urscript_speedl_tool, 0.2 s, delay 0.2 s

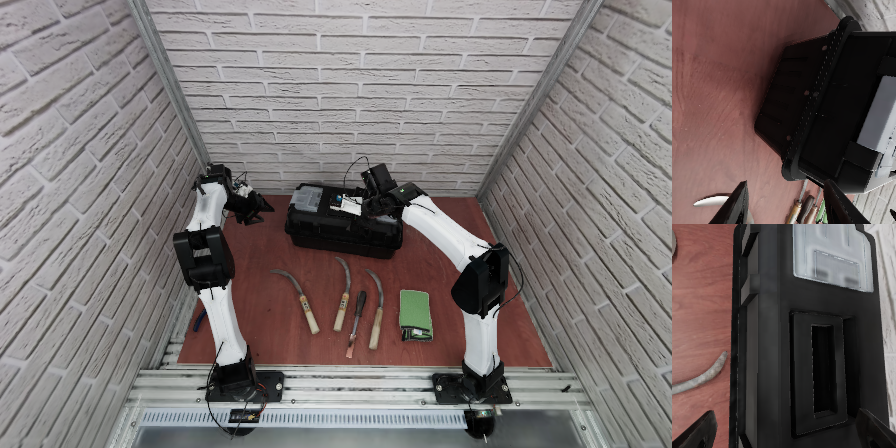R 63 650 572, -45 78 44, 16 -41 90, 93. L -232 713 628, 57 76 31, 72 -64 27, 52. Camera 878, 1 77 64, 100 -2 0

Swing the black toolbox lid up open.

speedl(in_tool([-0.015, -0.002, 0.099, 0.19, 0.04, 0.12]), a=5) # right
rq_move(0) # right
speedl(in_tool([0.000, 0.000, 0.000, 0.00, 0.00, 0.00]), a=5) # left
rq_move(116) # left
